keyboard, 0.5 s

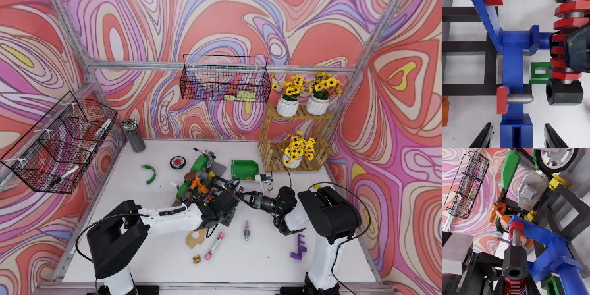R 96 719 420, -94 6 34, 21 89 41, 15. L 35 759 379, 27 80 53, 88 2 -48, 46. Camera 818, 2 72 70, 100 -2 0

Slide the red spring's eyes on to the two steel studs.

R> x15 L> d1 r1 w1 z2
